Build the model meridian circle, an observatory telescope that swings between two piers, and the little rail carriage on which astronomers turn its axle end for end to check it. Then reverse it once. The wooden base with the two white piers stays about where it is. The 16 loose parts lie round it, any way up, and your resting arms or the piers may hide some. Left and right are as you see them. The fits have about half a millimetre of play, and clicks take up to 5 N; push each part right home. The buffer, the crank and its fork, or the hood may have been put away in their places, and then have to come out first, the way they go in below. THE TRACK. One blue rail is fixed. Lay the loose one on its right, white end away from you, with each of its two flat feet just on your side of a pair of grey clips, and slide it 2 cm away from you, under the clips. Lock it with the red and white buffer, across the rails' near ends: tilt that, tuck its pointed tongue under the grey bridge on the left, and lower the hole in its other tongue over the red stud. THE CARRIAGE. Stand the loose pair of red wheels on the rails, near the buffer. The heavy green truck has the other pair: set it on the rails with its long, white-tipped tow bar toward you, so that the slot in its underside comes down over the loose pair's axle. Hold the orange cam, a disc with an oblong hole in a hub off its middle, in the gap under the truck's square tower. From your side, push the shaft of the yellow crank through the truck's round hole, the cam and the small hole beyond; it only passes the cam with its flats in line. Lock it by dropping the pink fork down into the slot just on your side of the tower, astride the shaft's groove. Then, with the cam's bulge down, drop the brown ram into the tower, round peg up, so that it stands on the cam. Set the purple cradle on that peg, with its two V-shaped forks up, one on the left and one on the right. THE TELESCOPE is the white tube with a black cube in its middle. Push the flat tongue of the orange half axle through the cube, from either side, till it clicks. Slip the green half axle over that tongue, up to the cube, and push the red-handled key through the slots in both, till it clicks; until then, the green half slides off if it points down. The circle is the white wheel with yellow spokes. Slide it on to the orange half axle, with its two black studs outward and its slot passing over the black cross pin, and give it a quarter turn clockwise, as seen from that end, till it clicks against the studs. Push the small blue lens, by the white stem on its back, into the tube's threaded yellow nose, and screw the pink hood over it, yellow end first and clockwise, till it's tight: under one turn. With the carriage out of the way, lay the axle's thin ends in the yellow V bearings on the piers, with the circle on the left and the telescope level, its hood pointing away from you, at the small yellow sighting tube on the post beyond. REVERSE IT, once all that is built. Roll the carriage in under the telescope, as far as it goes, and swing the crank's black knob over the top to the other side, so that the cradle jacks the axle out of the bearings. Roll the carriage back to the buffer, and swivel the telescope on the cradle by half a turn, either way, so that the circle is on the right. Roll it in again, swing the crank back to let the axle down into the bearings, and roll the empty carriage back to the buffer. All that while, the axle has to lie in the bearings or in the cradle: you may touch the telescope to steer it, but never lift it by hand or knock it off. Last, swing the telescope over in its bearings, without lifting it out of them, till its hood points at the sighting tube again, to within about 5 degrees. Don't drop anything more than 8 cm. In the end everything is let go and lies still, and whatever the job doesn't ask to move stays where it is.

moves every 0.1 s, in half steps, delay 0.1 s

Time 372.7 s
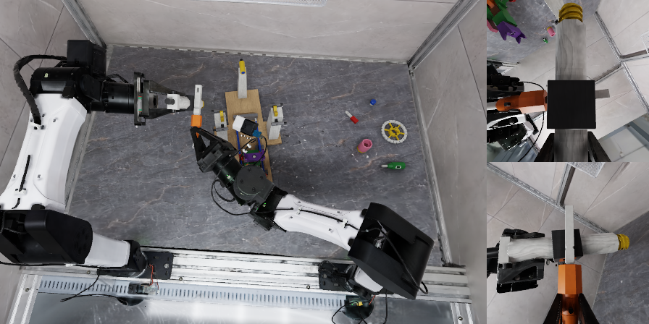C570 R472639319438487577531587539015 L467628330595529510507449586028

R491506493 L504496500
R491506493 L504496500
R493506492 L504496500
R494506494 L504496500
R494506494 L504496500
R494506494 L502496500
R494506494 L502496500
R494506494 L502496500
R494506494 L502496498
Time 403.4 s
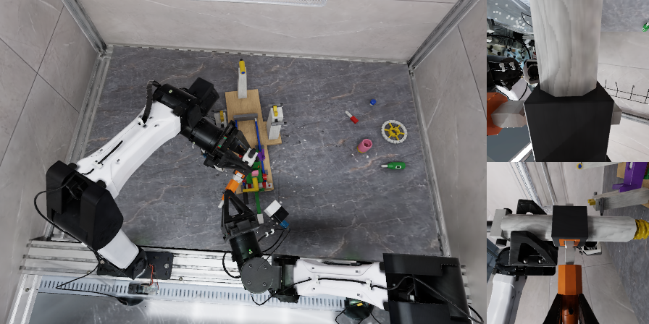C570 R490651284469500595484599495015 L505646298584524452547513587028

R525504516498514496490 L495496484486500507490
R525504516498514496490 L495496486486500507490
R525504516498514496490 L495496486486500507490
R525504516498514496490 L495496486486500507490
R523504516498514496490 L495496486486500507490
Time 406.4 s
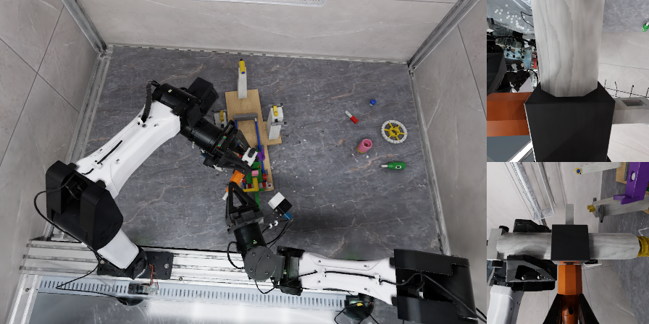C570 R493651289469502595484598493015 L505645298584524452546514588028

R532506524498514498490 L496496478484502507490
R532506522498514498490 L496498478486502507490
R532506522498514498490 L496496478486502507490
R532506522498514498490 L496496478486502507490
R532506522498514498490 L496496478486502507490
R532506522498514498490 L496496478486502507490
R532506522498514498490 L496496478486502507490
R532506522498514498490 L496496478486502507490
R532506522498514498490 L496496478486502507490
R532506522498514498490 L496496478486502507490
R525504518498512500490 L497496484488502505490
R519502517500510500490 L497498488492500503490
R515500515500510500490 L500498494494500502490
R515500515500510500490 L500498494
R509500511500506502490 L500498498498500500490
R505498508500504502490 L500498500502500500490
R505498508 L500500502
R505498508
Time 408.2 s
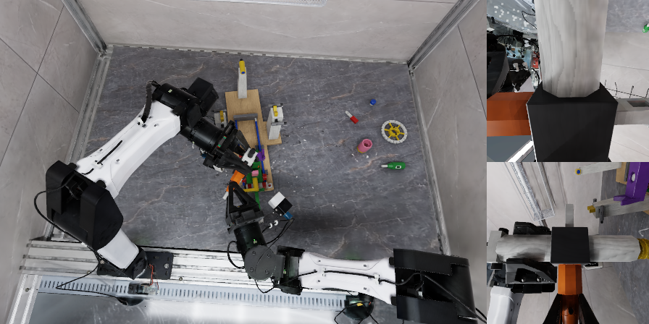C570 R493651289469502595483598493015 L505645298584524451546515587028

R505498508
R505498508
R505498508
R505498508
R505498508
R505498508
R505498508
R505498508
R505498508
R505498508
R505498508
R505498508
R505498508
R505498508
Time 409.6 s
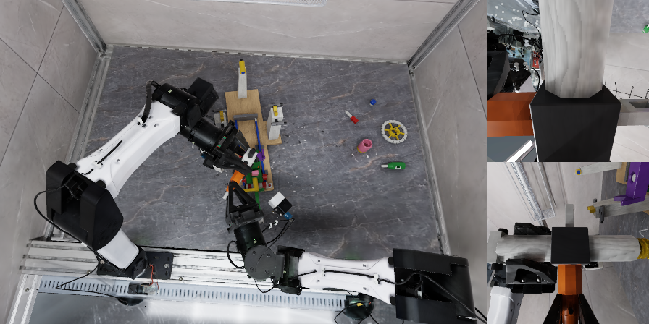C570 R493651289470501595483598493015 L505645298584524451546515587027

R505498508
R505500508
R505500508
R505500508
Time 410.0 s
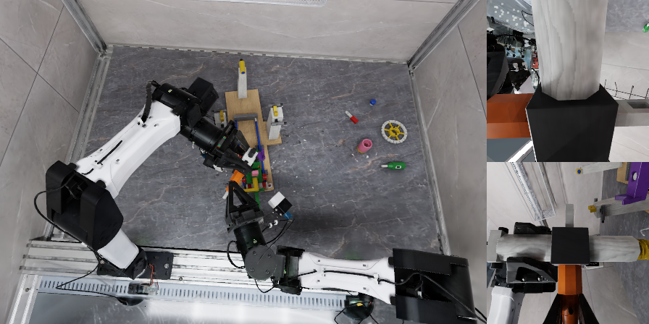C570 R493651289469501595482598493015 L505645298584524452546515587026

R505500508 L500500500500500500514
R505500508 L500500498498500500512
R504500506 L500500500500500500509
L500502504506500498500
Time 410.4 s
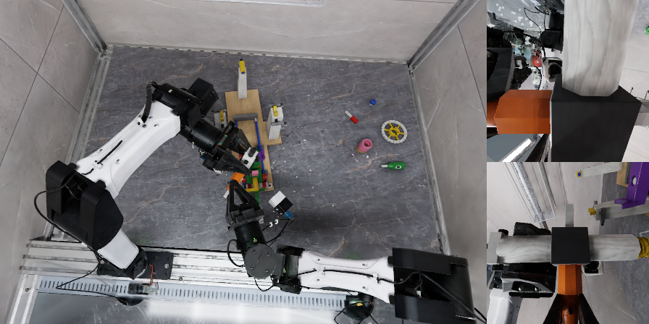C570 R493651290471501596484598494015 L505645297584523451546518587038

L500502504508500497500
L500502504508500497500
L500502504508500497500
R502496502 L500502504508502497500
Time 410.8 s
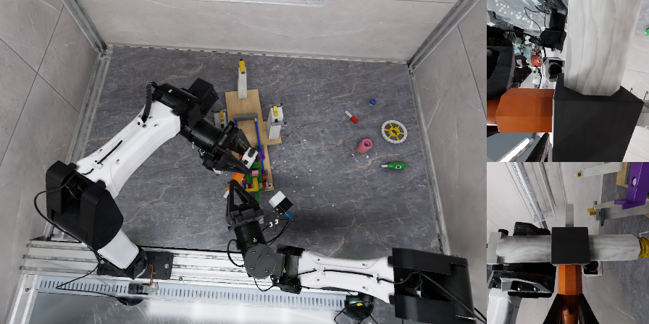C570 R493651290471502596484599494015 L505645297584523451545519587038

L500502504510502497500
R500496502 L500502504510502497500
R500496502 L500502504510502495500
R502496502 L500502504510502495500
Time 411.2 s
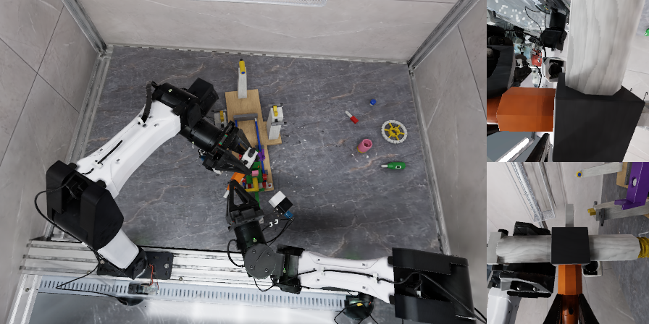C570 R493651290471502596485599494015 L505645297584523451545520587038

R502496502498500506490 L500502504510502495500
R500496502498500506490 L500502504510502495500
R502496502498500506490 L500502504510502495500
R500496502498500506490 L500504502513504507500
R500496502498500506490 L498506502515506517500
R502496502498500506490 L494510504524510524500
R500498502498500506490 L492516507534512526500
L489520509540514527500
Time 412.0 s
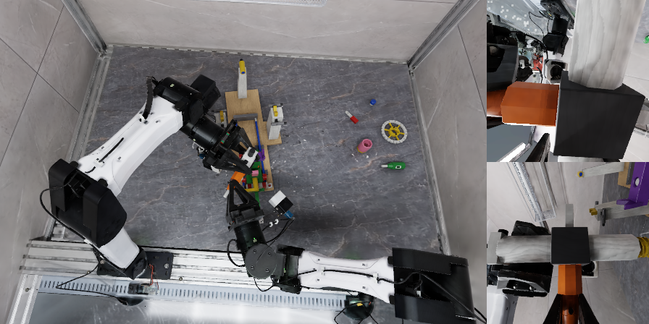C570 R493651290471501596485599494015 L505644297581529449545523586038

L487526513542516527500
L483528515542516529500
L481530517544516531500
R498504498 L481528515538514525500
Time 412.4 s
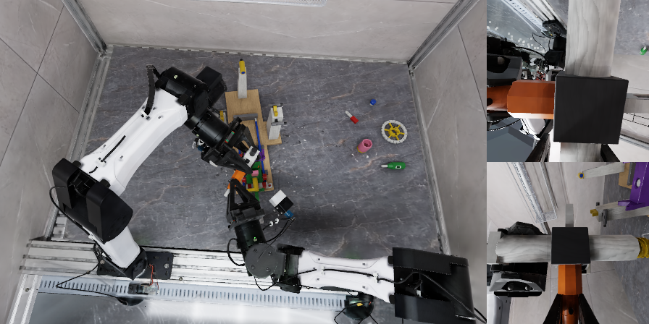C570 R494650290472501596483598494015 L505644298574544450548518586038

R496504496 L481526511527510518500
R494502494 L483524509519508513500
R494500494 L485522509517508509500
R496500494 L484522507517508509500
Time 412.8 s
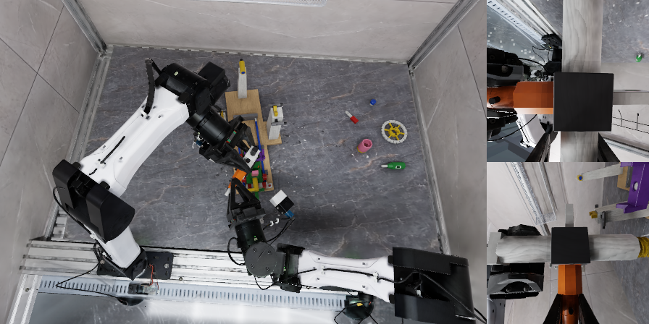C570 R494651291472501596483598494015 L504645298571551451548515586038

R496500494 L484520507517508509500
R496496494 L486518507517508507500
R496496496 L488516507513506507500
R498494496 L490514505508504505500
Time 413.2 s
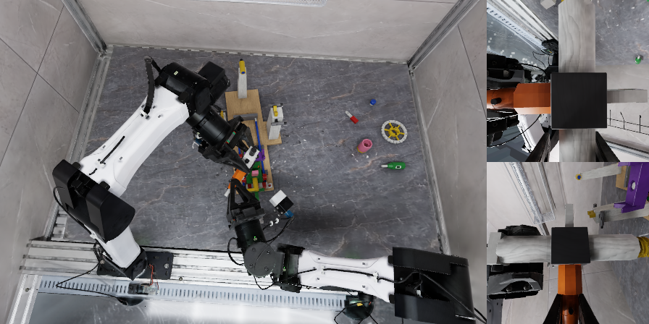C570 R494652291472502596484598493015 L504646299569555452550512586038

R498494496 L492512505504502506500
R500494496 L494510502
R500492498 L496508502
R500492498 L496508502
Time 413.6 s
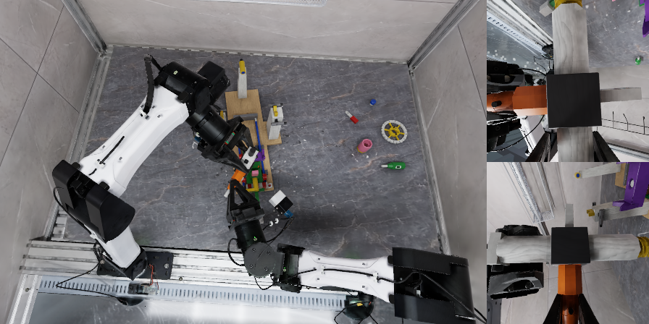C570 R493652290471502596484598493015 L503647299567557453552509585038

R500492500 L498506502
R500492500 L498506502
R500492500 L498506502
R500492500 L498506502
R500492500 L498506502
R500492500 L498506502
R500492500 L498506502
R500492500 L498506502
R502492500 L498506502
R502492500 L498506502
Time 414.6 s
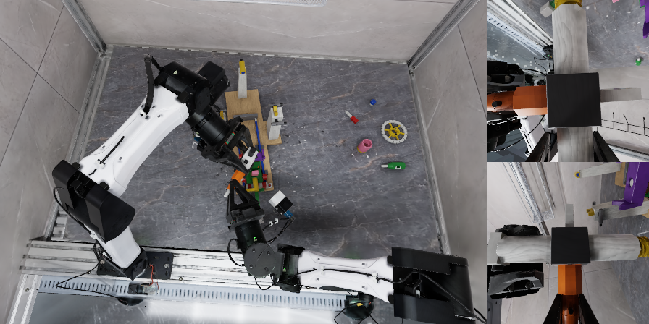C570 R493652290471502596484598493015 L503647299567557453552510585038

R502492500 L498508504498498502500
R502494500 L499512508496498502500
R502494500 L499516508
R500494500 L499518510494498504500
R498496500 L499514510
R496498498 L501508510
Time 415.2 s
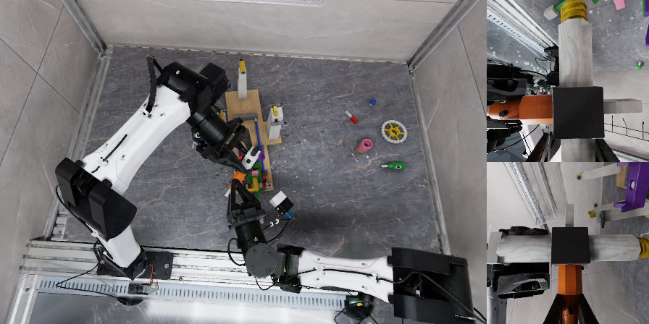C570 R494651290473501596481598494015 L502649299566558451551513585038

R494500498 L503504508
R492500499 L503502508
R492500499 L503502508
R492500499 L503502508
R494500498 L502502506
R494500498 L504502506
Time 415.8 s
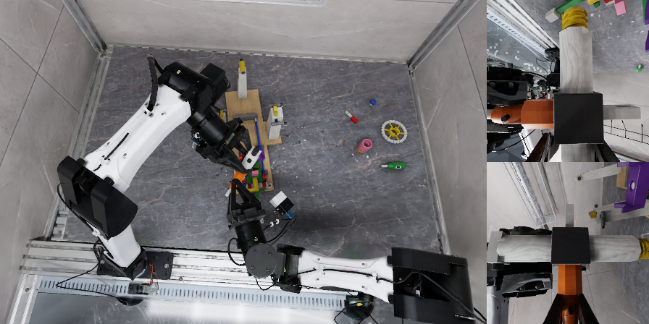C570 R494651290473501596481598494015 L502649299565558451550515585038

R494500498 L505502508
R496500498 L507502508504500496500
R496500498 L507502508504500496500
L507500508506500494500
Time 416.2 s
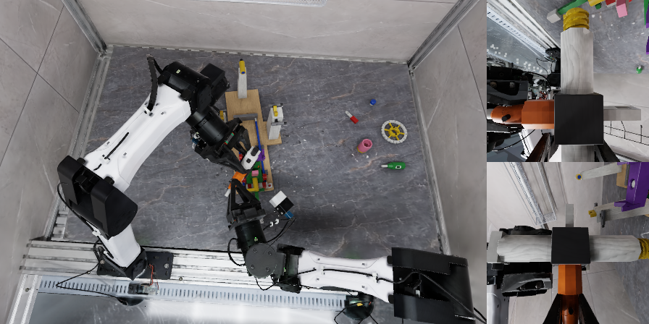C570 R494651290472501596481598494015 L501649299565558451550516585038

L507500508506500494500
L507500508506500494500
R498496500 L509498507506500494500
R498494500 L509496507508500493500
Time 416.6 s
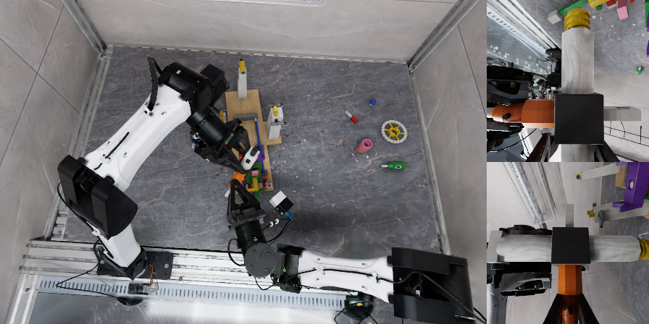C570 R494652290472502596483598493015 L501650299565557451550517585038

R498494498 L506496506506500496500
R498494498 L506496506506500496500
R498494496 L504496504
R498494496 L502496502
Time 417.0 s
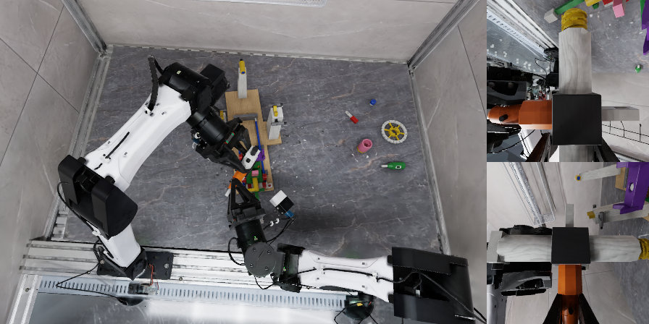C570 R494652291472502596484598493015 L502650300566557451550515585038

R498496496 L500496502
R498496498 L500496500
R498496498 L500496500
L500494500
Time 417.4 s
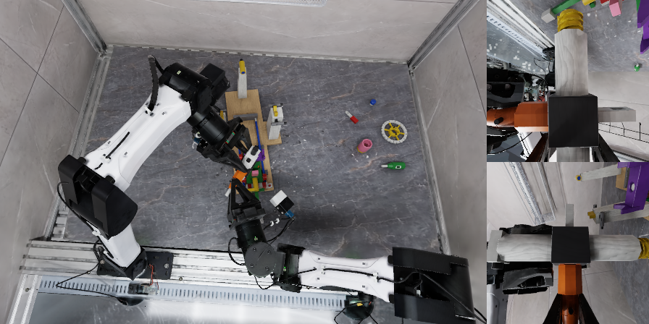C570 R494651291472501596483598494015 L502650301567557452550514585038

L498494498
L498494498
L498494498
L500492498
R498504500 L504488500
R498504500 L506486502
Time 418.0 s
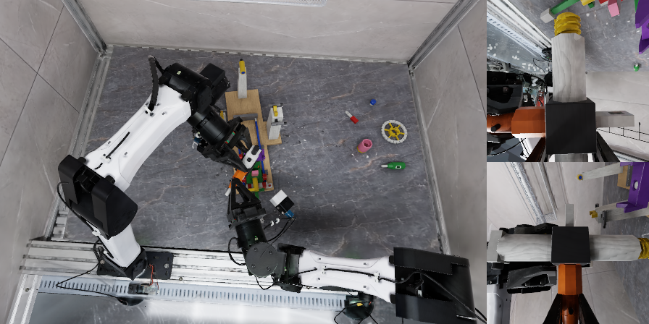C570 R494651291472501596482598494015 L502650301567557452550514586038

R500504500 L508486503
R500506500 L508490501
R500506500 L506498498
R500506500 L504502498
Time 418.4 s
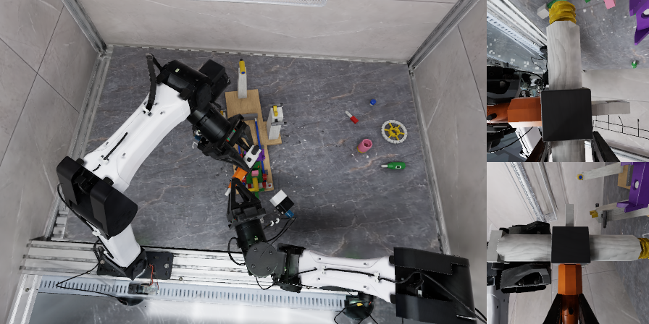C570 R494651291472501596482598494015 L503648301568557453549512586038

R500506500 L504502500
R500506500 L502502500
R500506500 L502504500
R500504500 L502504500
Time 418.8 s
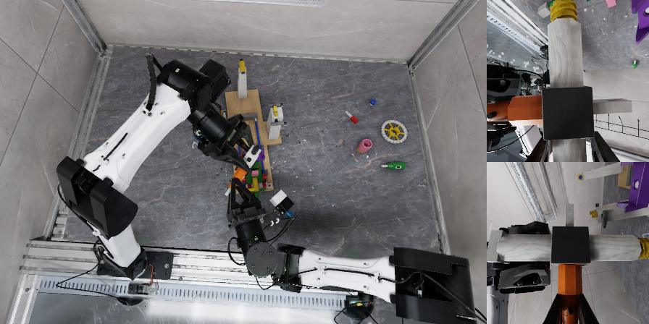C570 R494651291472501596482598494015 L503648301568557453549512586038

R500504500 L502506502
R500504500 L502506502
R500504500 L502506502
R500504500 L502508502
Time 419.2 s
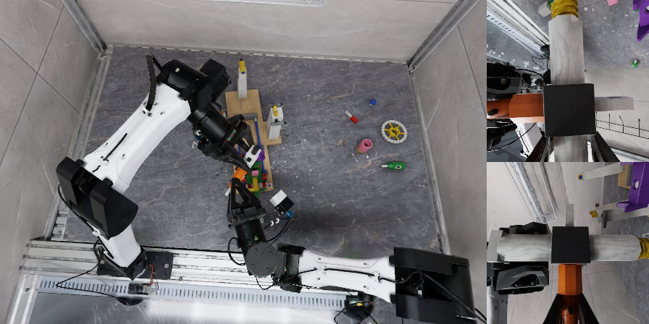C570 R494651291472501596481598494015 L503647301567557453550512586038

R500504500 L502508502
R500504500 L502506502
R500504500
hold
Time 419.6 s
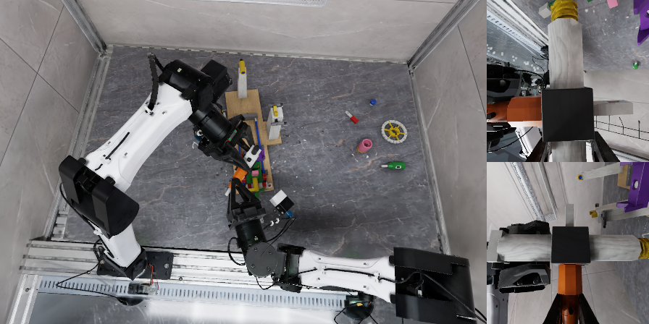C570 R494651291472501596482598494015 L504648301567557453550513586038

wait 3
L500498500
L500496500
L500496500500500500474
L500496500500500500474
L500498500500500500486
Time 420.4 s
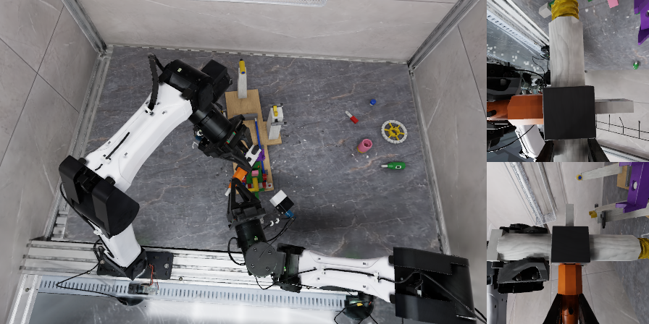C570 R494651291472501596482598494015 L504648301567557452550513586026

L500498500500500500487
L500498500500500500487
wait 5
R502500504500502500490
R505498508500504502490
R504498506
R502498504
R502500504500502502514
R502500504500502502510
R502500504500502502507
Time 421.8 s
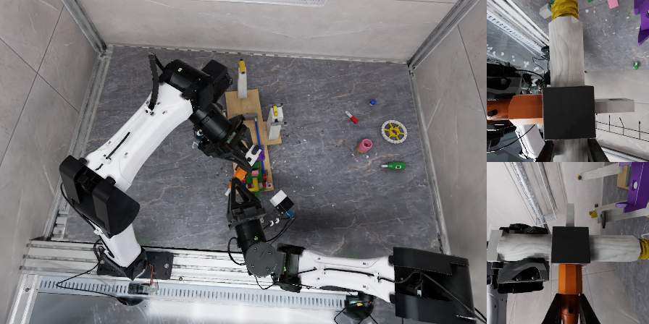C570 R494651291472501596482598494021 L504648301566558452550513586026

R502500504
R502500504
R504500504
hold
hold
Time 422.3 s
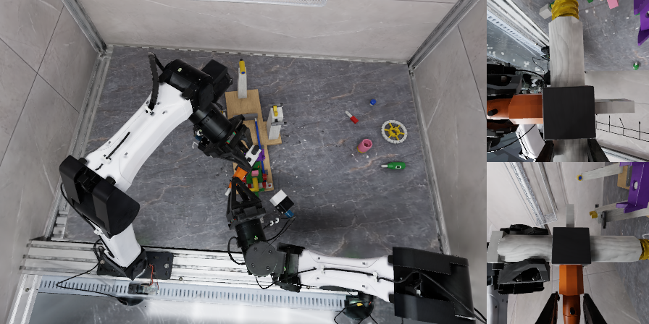C570 R494651291473501596481598494025 L504648301566558452550513586026

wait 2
R506500494
R509500487500502500500
R512500475
R520498465
R533490462
R548478467
